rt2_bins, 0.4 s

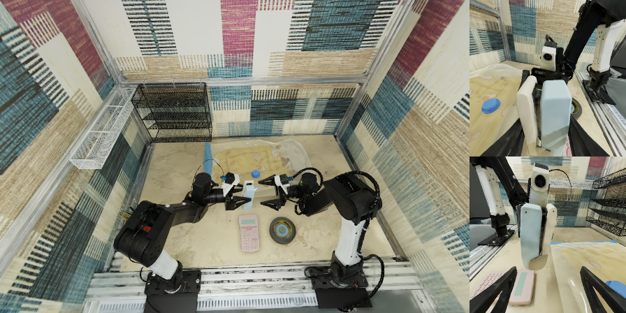R 294 -48 138, 2 100 0, 100 -2 1, 93. L 270 23 172, 11 -99 -13, -98 -13 13, 54. Camera -122 65 874, 64 0 -77, -3 -100 -2

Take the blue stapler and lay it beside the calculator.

0 131 108 129 125 129 117 0 116 148 117 166 157 163 126
